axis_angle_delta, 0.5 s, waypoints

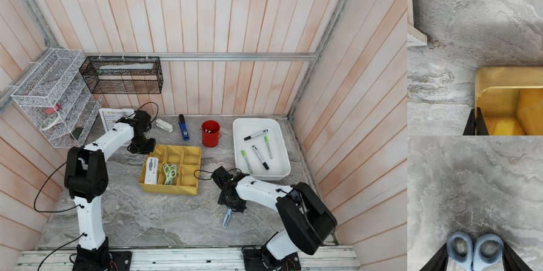R 209 -182 14, 17 -7 -98, -39 -92 0, 62. L 439 199 73, 19 -3 -98, -9 -100 1, 3. Camera -124 -59 878, 64 -1 -77, -1 -100 0

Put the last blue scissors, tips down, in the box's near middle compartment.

right position: -0.1 -0.6 3.8; rotation: -0.89 -0.42 -0.17 4.6; gripper: 4.6
left position: -0.6 0.1 -0.4; rotation: 0.60 0.71 -0.36 1.6; gripper: 0.0
